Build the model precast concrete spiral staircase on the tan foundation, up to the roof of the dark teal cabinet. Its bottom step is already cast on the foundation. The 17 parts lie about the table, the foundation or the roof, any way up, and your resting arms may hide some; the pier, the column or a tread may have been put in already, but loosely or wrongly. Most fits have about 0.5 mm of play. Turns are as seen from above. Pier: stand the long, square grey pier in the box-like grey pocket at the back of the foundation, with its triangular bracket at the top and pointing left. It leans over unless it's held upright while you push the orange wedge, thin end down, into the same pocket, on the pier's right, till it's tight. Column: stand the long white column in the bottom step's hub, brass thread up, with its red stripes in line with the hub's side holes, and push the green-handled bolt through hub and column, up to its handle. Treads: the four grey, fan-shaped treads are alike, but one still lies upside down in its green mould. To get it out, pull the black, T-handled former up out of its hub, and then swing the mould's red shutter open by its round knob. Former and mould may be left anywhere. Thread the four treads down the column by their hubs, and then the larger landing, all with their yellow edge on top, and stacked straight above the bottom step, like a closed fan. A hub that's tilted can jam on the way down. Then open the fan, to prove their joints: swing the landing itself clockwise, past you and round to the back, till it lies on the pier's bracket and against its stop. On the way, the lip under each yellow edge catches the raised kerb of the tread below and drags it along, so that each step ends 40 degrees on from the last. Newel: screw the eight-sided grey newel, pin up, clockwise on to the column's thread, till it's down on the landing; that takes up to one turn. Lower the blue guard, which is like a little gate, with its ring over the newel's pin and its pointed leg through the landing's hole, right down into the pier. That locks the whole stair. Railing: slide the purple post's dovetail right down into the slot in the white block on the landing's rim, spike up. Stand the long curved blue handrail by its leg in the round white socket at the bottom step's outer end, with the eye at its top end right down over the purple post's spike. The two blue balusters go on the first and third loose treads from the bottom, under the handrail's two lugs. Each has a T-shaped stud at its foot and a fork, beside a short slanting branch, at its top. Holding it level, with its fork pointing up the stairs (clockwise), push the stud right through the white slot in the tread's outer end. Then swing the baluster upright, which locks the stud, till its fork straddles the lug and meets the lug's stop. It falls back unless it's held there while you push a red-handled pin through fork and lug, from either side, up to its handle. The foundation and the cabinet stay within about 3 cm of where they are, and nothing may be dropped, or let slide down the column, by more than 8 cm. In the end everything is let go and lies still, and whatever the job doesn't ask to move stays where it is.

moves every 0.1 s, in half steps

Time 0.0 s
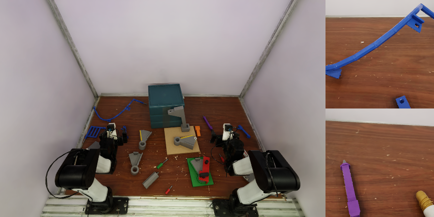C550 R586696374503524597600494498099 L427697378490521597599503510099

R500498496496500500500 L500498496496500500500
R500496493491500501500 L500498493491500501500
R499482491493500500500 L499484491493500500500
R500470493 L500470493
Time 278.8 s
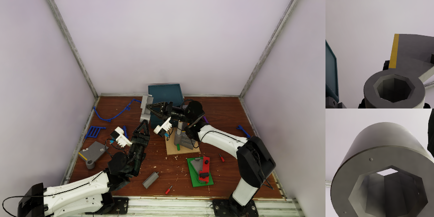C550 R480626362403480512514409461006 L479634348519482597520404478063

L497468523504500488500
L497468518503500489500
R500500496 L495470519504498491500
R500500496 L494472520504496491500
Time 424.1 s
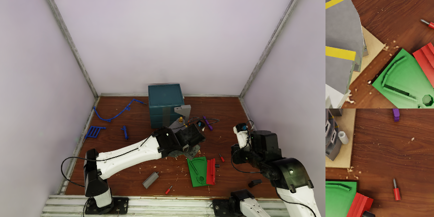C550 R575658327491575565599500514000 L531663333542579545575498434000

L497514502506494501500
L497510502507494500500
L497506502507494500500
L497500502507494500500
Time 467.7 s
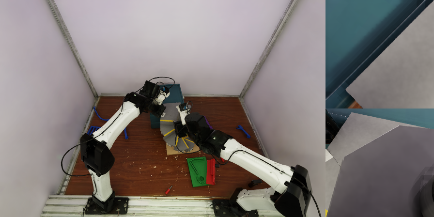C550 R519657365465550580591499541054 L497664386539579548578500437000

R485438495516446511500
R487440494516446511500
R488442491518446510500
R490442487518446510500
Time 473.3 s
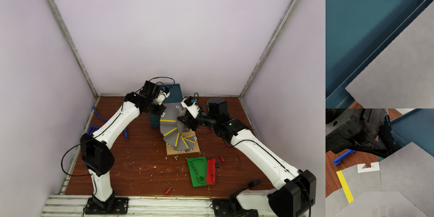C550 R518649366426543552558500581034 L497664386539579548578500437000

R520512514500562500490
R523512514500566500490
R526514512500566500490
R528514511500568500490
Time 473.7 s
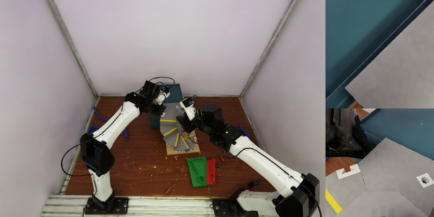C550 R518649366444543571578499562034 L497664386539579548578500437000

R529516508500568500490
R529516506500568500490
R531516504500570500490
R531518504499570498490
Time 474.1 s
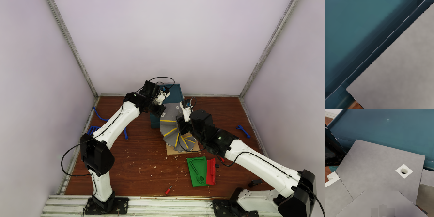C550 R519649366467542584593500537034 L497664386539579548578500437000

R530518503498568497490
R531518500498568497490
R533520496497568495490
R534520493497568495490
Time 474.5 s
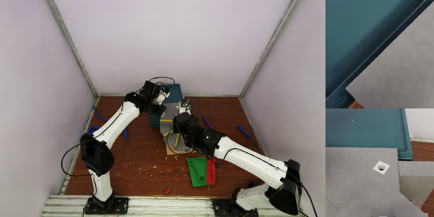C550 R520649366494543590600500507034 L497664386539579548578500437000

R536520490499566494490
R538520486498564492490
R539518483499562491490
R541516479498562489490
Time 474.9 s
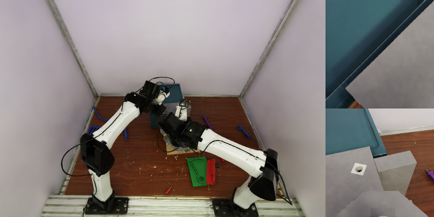C550 R521649366521544588597500477034 L497664386539579548578500437000

R534516484499550491490
R529514487499536491490
R523512488500526493490
R515510493499520494490
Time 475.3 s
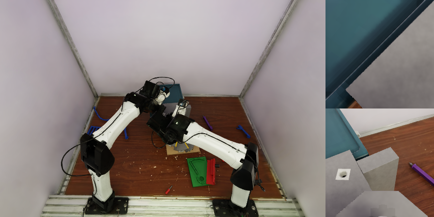C550 R521649365536543583591502460034 L497664386539579548578500437000

R507510496500516493490
R503508498500514493490
R503508498500510493490
R503508498501506494490
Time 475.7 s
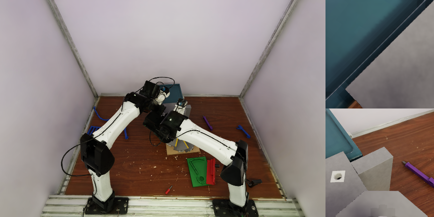C550 R521649365541543580589501454034 L497664386539579548578500437000

R505508497501504494490
R503508498501502494490
R502508499500502493490
R502508499500500493490
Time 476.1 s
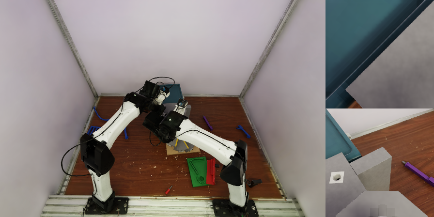C550 R521649365542543580588502453034 L497664386539579548578500437000

R502508499499500494490
R502508499
R502508499
R502508499
R502508499
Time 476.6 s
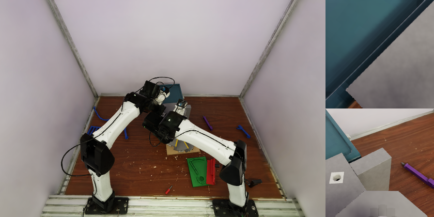C550 R521649365542542580588502453034 L497664386539579548578500437000

R503508501
R503508501
R502508499
R499508498
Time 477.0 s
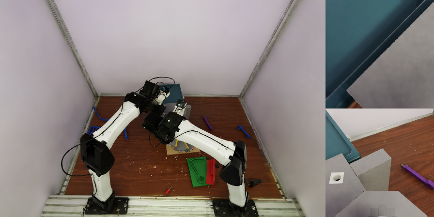C550 R521649365543541581588501453034 L497664386539579548578500437000

R499508498
R499508498
R490504504498496501522
R482500509500494504522
R476496515501478506519
R472480519506464510500
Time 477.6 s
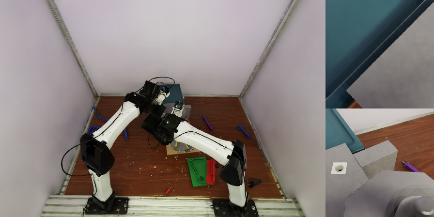C550 R520655365541542581590495457054 L497664386539579548578500437000

R480464513507452512500
R481436512510446517500
R478438514509442515500
R470440516512442516500
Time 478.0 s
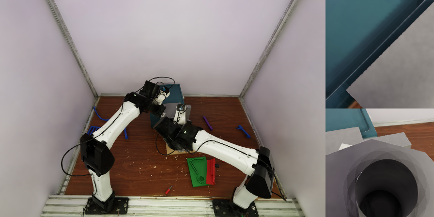C550 R522656364521545587598493480054 L497664386539579548578500437000

R467440515512442516500
R467440511512440516500
R466440507512438516500
R467440504513436513500
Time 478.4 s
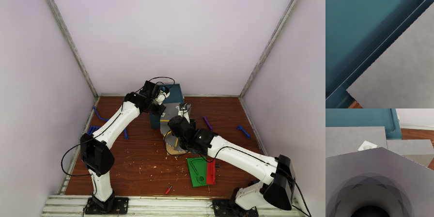C550 R522656365499547588600495504054 L497664386539579548578500437000

R467442499513436513500
R466442498513436513500
R466442495513436513500
R468442494513434513500
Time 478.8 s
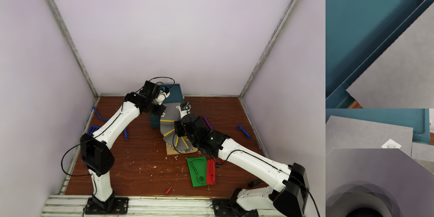C550 R521657365476550583595496530054 L497664386539579548578500437000

R469440491516434514500
R468438489517434516500
R468436487517434516500
R470436486518434515500
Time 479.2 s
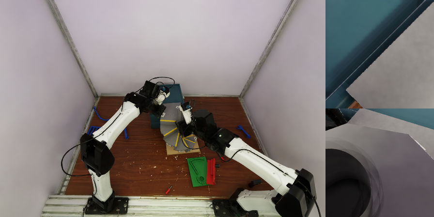C550 R520658366455551573585500553054 L497664386539579548578500437000

R473436483518434515500
R474438481518434515500
R475438478520434514500
R474440476519432512500
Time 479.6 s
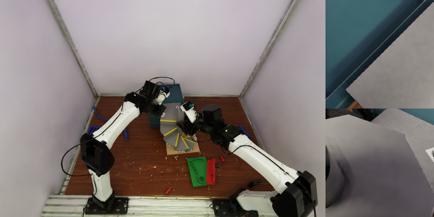C550 R521658365437551558569503572054 L497664386539579548578500437000

R476436487519442512500
R478430495522452512500
R480428498523460514500
R480428498523468514500
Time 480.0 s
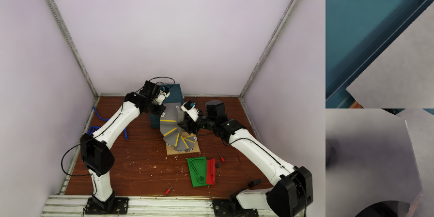C550 R521658365427551546556506583054 L497664386538579548578500437000

R480428498524474513500
R480430498523480511500
R482430497523484511500
R483430499523486511500
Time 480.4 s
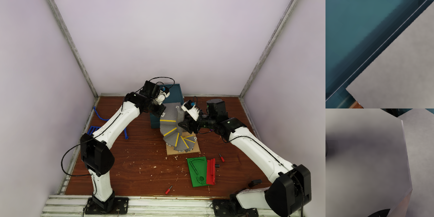C550 R521658365425551543552506585054 L497664386538579548578501437000

R483430499524488513500
R484430501523488514500
R484432501522490512500
R487438501521492511500
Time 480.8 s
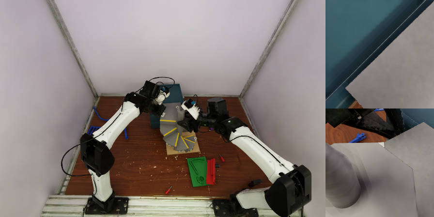C550 R519653365422546542548503587054 L497664386539579548578500437000

R494458501516496507500
R500482500507500503500
hold
R503506501
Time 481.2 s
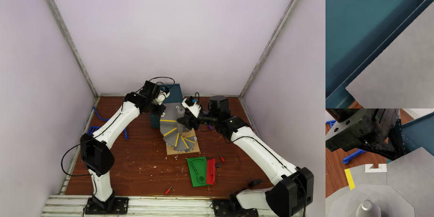C550 R518649366419541543546500589054 L497664386539579548578500437000

R503508501
R503508501
R503508501
R503508501
R503508501
R503508501
R502508499
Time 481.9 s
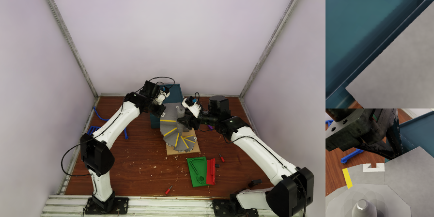C550 R518649366420541543547499588054 L497664386539579548578500437000

R502508499
R501506497
R501506497
R501506497
R501506497
R501506497
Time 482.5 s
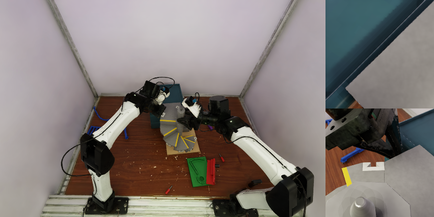C550 R518649366420542543548500588054 L497664386539579548578500437000

R501504497
hold
hold
R500500500500500500460
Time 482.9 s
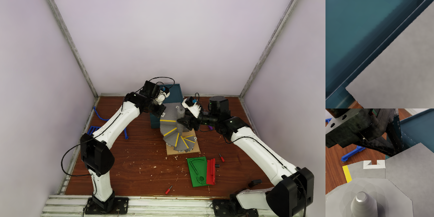C550 R518650365420542543547500588045 L497664386539579548578500437000

R500500500500500500460
R501500502502500499466
R502500503502500499467
R501500502502500499467
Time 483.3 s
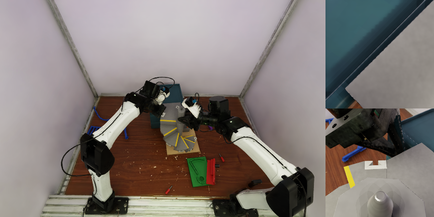C550 R518650365420542543547500588034 L497664386539579548578500437000

R501500502502500499467
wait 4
R505502509500518500490
R508504514497534499490
R509504515497548499490
R514506519496558500490
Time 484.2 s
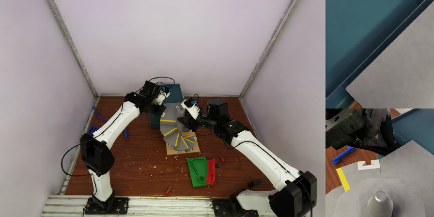C550 R518650365427543553558499582034 L497664386539579548578500437000

R519506519497562502490
R520508518497566502490
R523508519497568502490
R527510517497570502490
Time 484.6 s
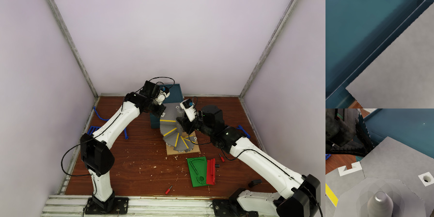C550 R519650365443543570577499563034 L497664386539579548578500437000

R527510514497570502490
R529512513497570502490
R530512510496572500490
R530512510497572499490
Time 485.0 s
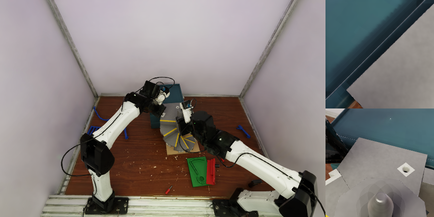C550 R519650365465542584592499538034 L497664386539579548578500437000

R531514509496572498490
R531514504496572498490
R533516503495572496490
R535516500497572495490
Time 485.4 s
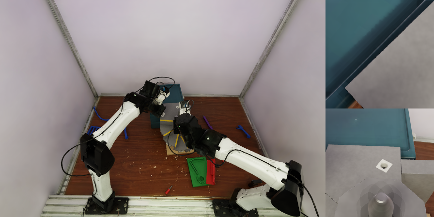C550 R520650365492542590600500509034 L497664386539579548578500437000

R538516493498570492490
R540516489496568490490
R541516487495568489490
R543514483497566488490
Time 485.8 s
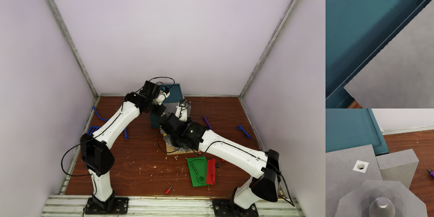C550 R520650365519544588598500479034 L497664386539579548578500437000

R537512487498552489490
R530510488501538490490
R525510492499528491490
R516508495500524493490
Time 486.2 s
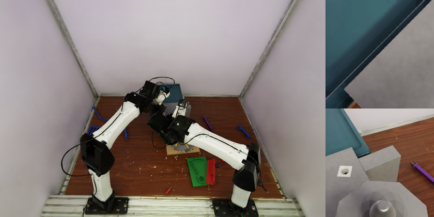C550 R521650365534544583592502462034 L497664386539579548578500437000

R509506499500520493490
R506506501501518494490
R507506500501514494490
R507506500501510494490
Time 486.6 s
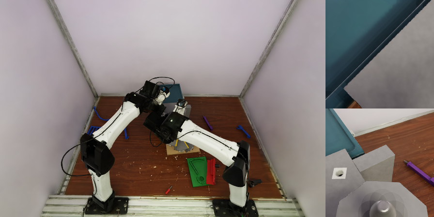C550 R521650365540544581590501456034 L497664386539579548578500437000

R506506499501508494490
R506506501501506494490
R506506501501504494490
R506506501501504494490
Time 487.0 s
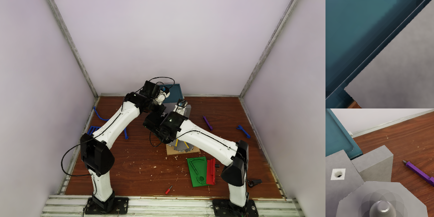C550 R521650365541543581589502454034 L497664386539579548578500437000

R504506500500504493490
R503506501499502494490
R503506501
R503504501
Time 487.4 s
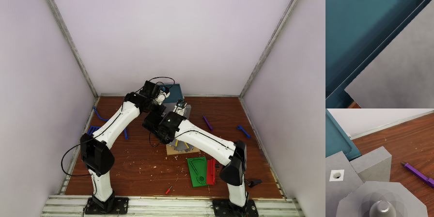C550 R521650365542542580588501453034 L497664386539579548578500437000

R502506499
R499504498
R499504498
R500506500
R502504499
R502504499
R499504498
R499504498
R500504500
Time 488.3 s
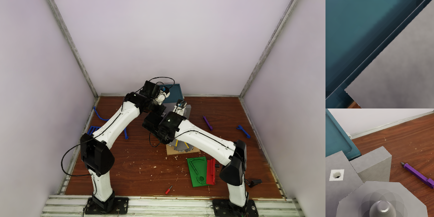C550 R521650365542542580589500454034 L497664386539579548578500437000

R502504499
R500504500
R499504498
R499504498
R499504498
R500504500
R491500505502498503521
R483496510503494505521
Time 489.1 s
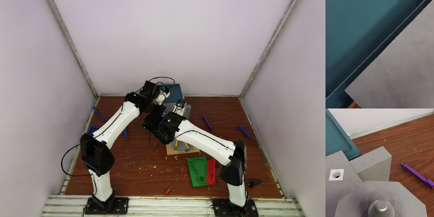C550 R521651365542542580589498454044 L497664386539579548578500437000

R478492514506478506519
R470476521512464512500
R477458516514454515500
R477436516514448522500
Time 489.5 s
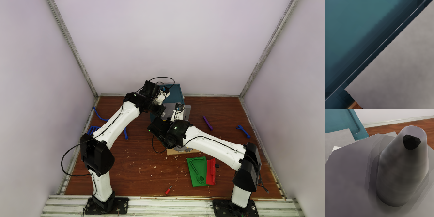C550 R522656364531544584595491469054 L497664386539579548578500437000

R473438517513446520500
R468438517514444519500
R466440516514444519500
R466440514516442518500
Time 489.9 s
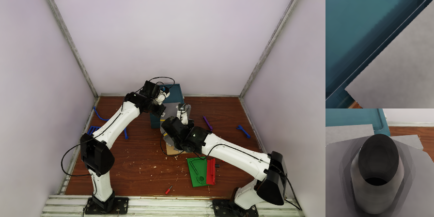C550 R522656365509547588600492494054 L497664386539579548578500437000

R464440510516442518500
R466442507513440518500
R464442503512440516500
R466442502513440518500
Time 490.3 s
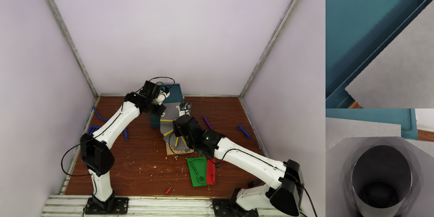C550 R521657365486549586598494520054 L497664386539579548578500437000

R467440499515440517500
R468434498517440520500
R470430497519438519500
R469430496519438519500
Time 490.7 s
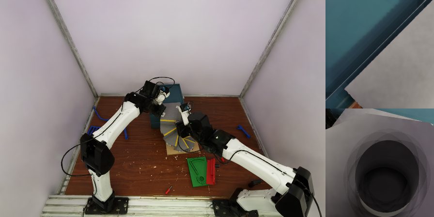C550 R521658365463552577590497544054 L497664386539579548578500437000

R470430493519438519500
R471432492519438519500
R472432489519438519500
R474434488519440516500
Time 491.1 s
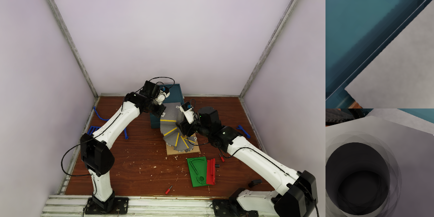C550 R520658365444552564576501565054 L497664386539579548578500437000

R474434485519438516500
R474434485519438516500
R477430497521448515500
R478426502521456515500
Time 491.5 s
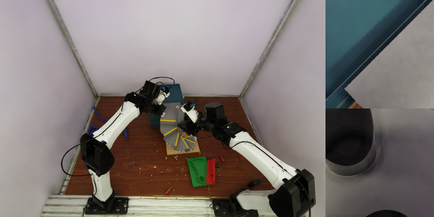C550 R521659364430552549559505580054 L497664386538579548578500437000

R480426505523464514500
R480426505523472514500
R480428505526478515500
R480428505524484513500
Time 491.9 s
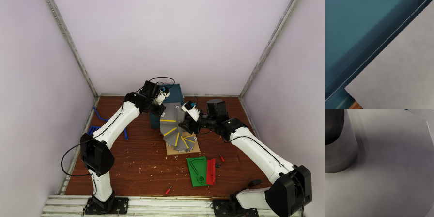C550 R521658364425551542552506585054 L497664386538579548578500437000

R481428507524488513500
R481428507523490514500
R481428507523490514500
R482432509523492514500
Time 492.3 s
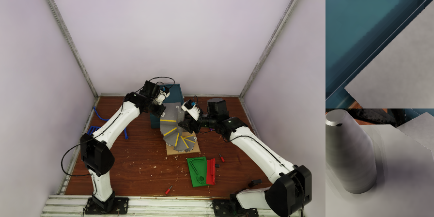C550 R520655364422548540548505587054 L497664386539579548578500437000

R487444510521496511500
R495468508513500506500
R499484503508502502500
R503490501
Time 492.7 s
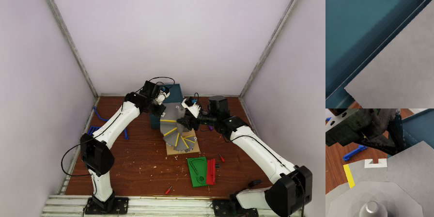C550 R518650366420542542546501589054 L497664386539579548578500437000

R502494499
R504498500
R504502500
R506506501
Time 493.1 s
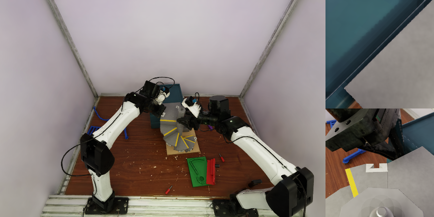C550 R518649366419541543546499589054 L497664386539579548578500437000

R504508502
R503508501
R503508501
R502508499
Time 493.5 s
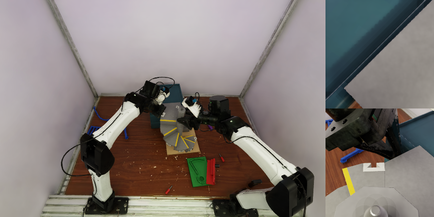C550 R518649366420541544547499588054 L497664386539579548578500437000

R501506497
R501506497
R501506497
R501506497
R501506497
R501506497
R501504497
R499502498
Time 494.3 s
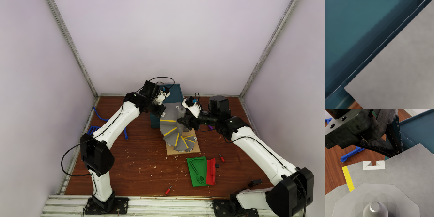C550 R519649366420542543547499588054 L497664386539579548578500437000

R500502500
hold
R500500500498500501460
R500500500498500501460
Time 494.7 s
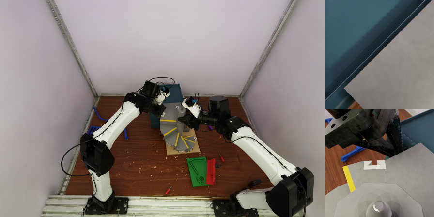C550 R519649366420542543547499588035 L497664386539579548578500437000

R500500500500500500466
R501500502500500500467
R501500502500500500467
R501500502500500500467
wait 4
R501502506497516499490
